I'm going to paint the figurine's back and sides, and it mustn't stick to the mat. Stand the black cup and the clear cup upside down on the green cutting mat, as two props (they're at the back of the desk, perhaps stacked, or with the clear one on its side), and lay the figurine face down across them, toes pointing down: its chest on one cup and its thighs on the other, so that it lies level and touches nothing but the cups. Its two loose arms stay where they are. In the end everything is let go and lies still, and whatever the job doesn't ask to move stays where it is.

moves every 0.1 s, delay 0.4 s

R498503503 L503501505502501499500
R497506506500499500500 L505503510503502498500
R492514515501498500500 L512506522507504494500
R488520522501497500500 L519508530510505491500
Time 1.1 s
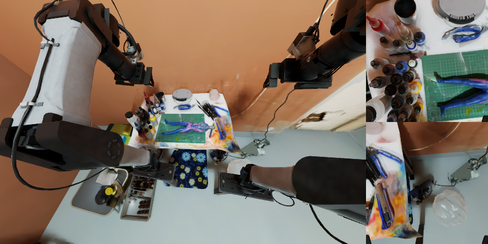C553 R582562329511587548598499480092 L455563349508588548599500483092

R489518516 L519507522507505491500
R489520518500499501500 L523507519507507490500
R488523524 L526506523509508488500
R485528527500499501500 L529508525510509487500
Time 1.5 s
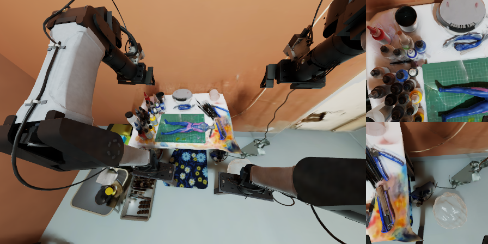C553 R581564332509586550599499483092 L456565355510584553598499482092

R485531527500500501500 L530508521509510487500
R486531527500500500500 L531507518509510487500
R485531527500500500500 L532507516509511487500
R490523518 L525504508505508489500
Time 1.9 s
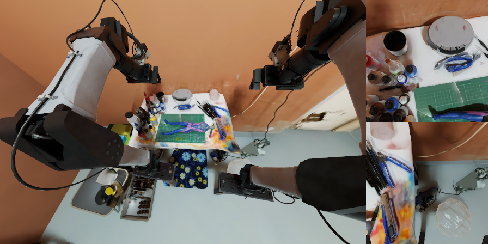C553 R576570339507585551599499488092 L461568364520577561597494476092

R490524518499501501500 L525504505505509490500
R488524523 L526502508508510489500
R484530527500500500500 L530505508509512489500
R489525518 L524503502505509491500
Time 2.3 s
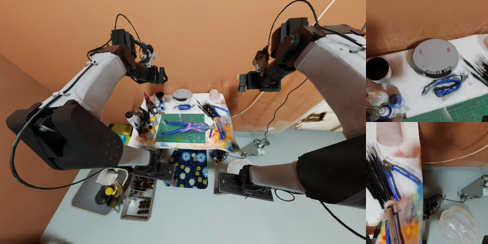C553 R571580349505585553600500491092 L468572372533567567593488466092

R490524517499500500500 L524503498505510491500
R488523522 L525501500507511490500
R484530527500499500500 L529503498508513489500
R488526517 L523501496505511491500
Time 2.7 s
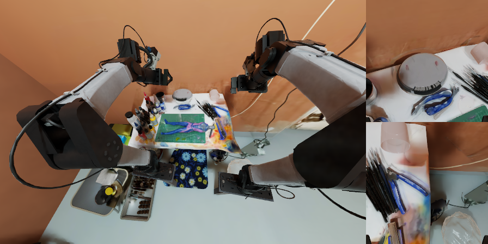C553 R567587357504584553600500493092 L474574376543558570589485458092

R489526517499500500500 L523502492505511491500
R488524522501500500500 L525501492507512491500
R484530527500499500500 L528504489508514491500
R488526517 L522500490505511493500
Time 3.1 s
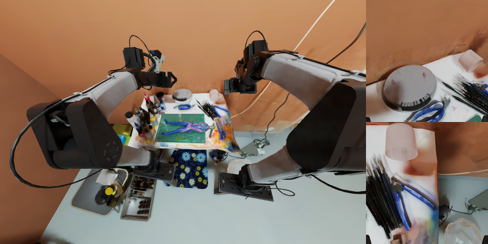C553 R563594364502584554600500496092 L480577378553548570584482449092

R488524518499499500500 L522501486505512492500
R487520525502499500500 L524500484508514492500
R484524528 L526504480507515491500
R483525529502498500500 L528505472509518491500
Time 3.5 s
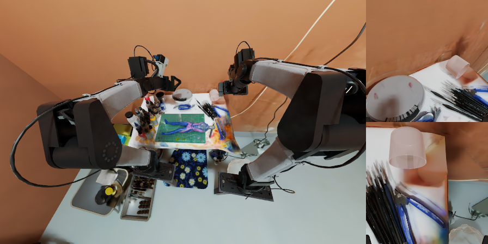C553 R559602372501584554600500498092 L486579377563538568577482439092

R484518531504498500500 L530506465510521490500
R488509525504499500500 L530508457510523491500
R491503518503499500500 L528508453509523492500
R494498514504500500500 L521505461506519494500
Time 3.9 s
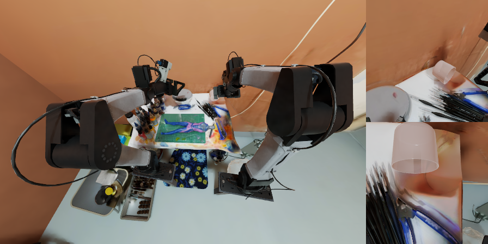C553 R555612378499585553600500501092 L492581374572526564569484429092

R496494512504500500500 L517503464504517495500
R496494509503500500500 L514501467505515496500
R496495508 L513502468505514497500
R497496508 L511501472504512497500
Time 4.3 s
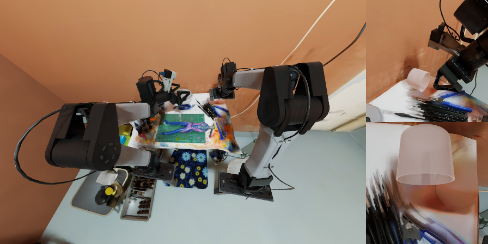C553 R552618383498584554600500503092 L499584363585512552553490416092

R496496507 L508498478504510497500
R497496506 L507498481502508498500
R498497504 L506500483501507499500
R500498503 L506499484502507499500
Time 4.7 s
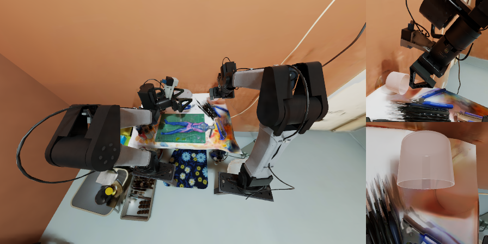C553 R551618384498584555600500503092 L503586355591506541542494409092

L505496485504506498500
L505496485504506498500
L505499486501506499500
L504499489500505499500
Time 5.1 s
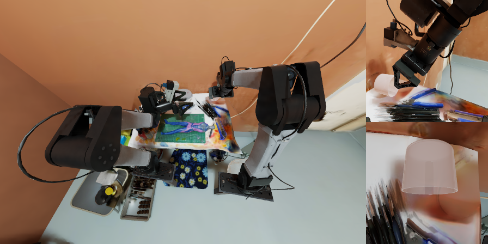C553 R550617386498583556600500504092 L504587350593504536536495407092

L504497491501505499500
L503497492501504499500
L503497493501503500500
L503498494500503500500
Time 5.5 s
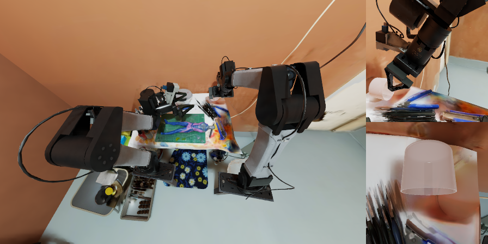C553 R551617386498583556600500503092 L505587347594502533533498406092

L503497495
L502496495501503499500
L502496496
L501497497
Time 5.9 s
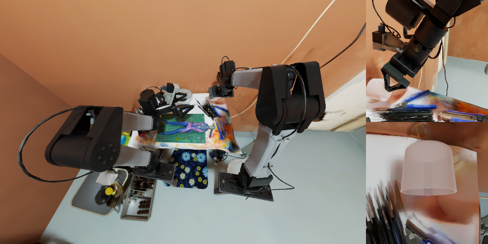C553 R551617386498583556600500503092 L505587347595501532532498405092

L501498498
L500498499
hold
hold
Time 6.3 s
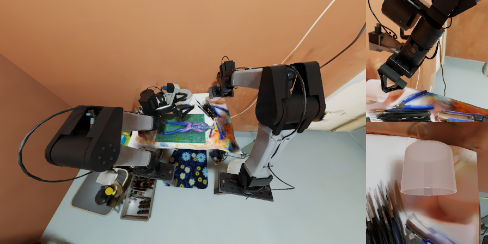C553 R551617386498583556600500503092 L506587346595501530530498405092

hold
hold
R500503504
R500506508
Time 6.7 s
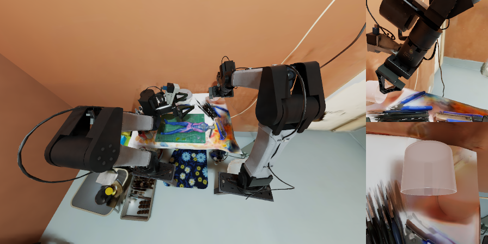C553 R551617386498583556600500503092 L506587345596501529529498404092

R500514518
R501522524
R501527525
R501530521
R502524516
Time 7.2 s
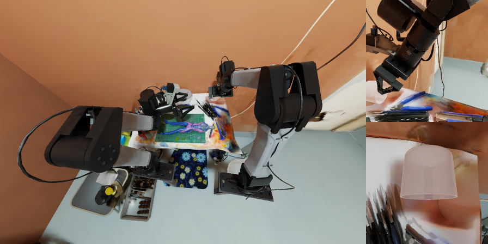C553 R550618388498582557600500503092 L506587345596501529529498404092

R502519513
R503512509
R503508506
R503505503500500500495
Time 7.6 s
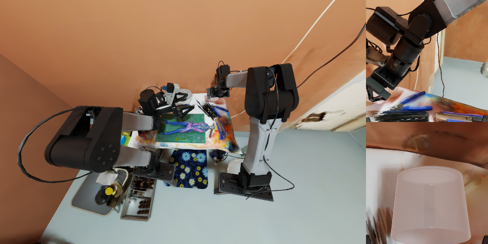C553 R550627397498583556600500503092 L506587345596501529529498404092

R503502501500500500495
R503501500500500500490
R503501500500500500490
R503501500500500500490
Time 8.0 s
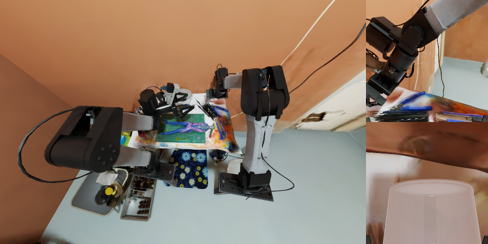C553 R550631400498583556600500503091 L506587345596501529529498404092

R504502499499500500490
R503502499499500500490
R502501499499500500490
R501501499499500500490
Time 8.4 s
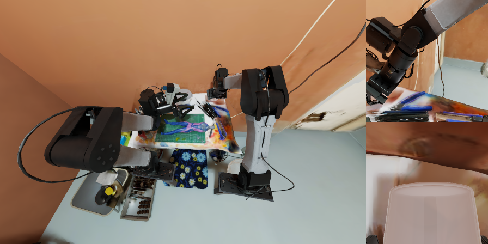C553 R550631400498582557600500503078 L506587345596501529529498404092

R500501499500500500490
R500501499500500500495
R500501499499500500495
R500497498499500500495
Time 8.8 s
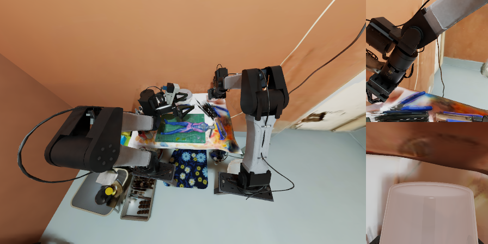C553 R550631400498582557600500503066 L506587345596501529529498404092

R500493497500500500505
R500482495
R499471492501499500500
R498462489505495497500
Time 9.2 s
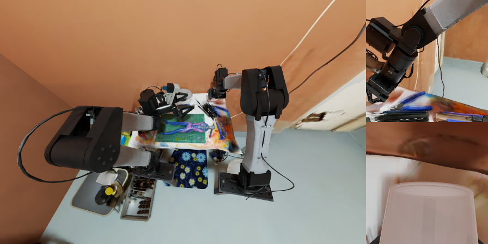C553 R550631400498583556600500503066 L506587345596501529529498404092

R496454490511492495500
R495455487516487492500
R494461484518485490500
R491471479516483488500
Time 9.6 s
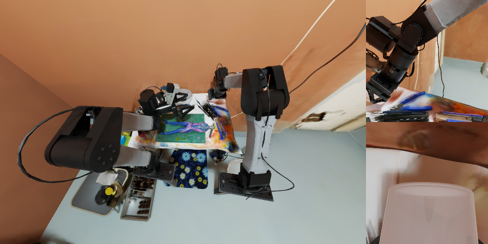C553 R550630398498584554600500503066 L506587345596501529529498404092

R489478476515481486500
R486479476516480486500
R485478476516480486500
R484478475516480486500
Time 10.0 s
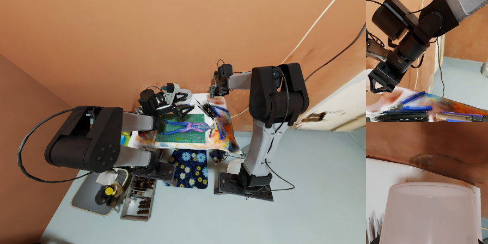C553 R550619396497574567599492513066 L506587345596501529529498404092

R483478475516479486500
R483479475516479486500
R483480475517479486500
R483481475517479486500
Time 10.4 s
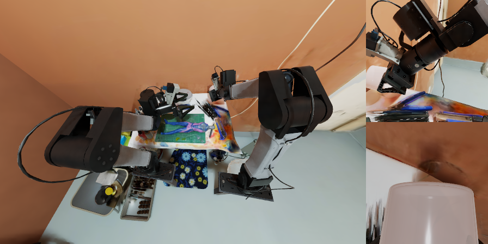C553 R548615391494561579593476526066 L506587345596501529529498404092

R483482474516479486500
R483482475516479486500
R484481475517479487500
R484481474517479487500
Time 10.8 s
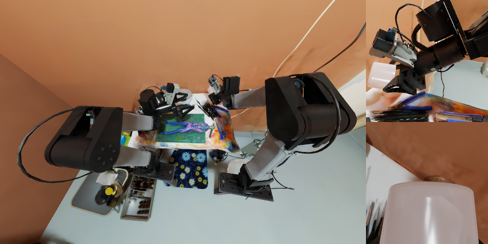C553 R545610385486547587583458536066 L506587345596501529529498404092

R486482473517480487500
R486482473518480486500
R486482473518480486500
R486484473518480486500
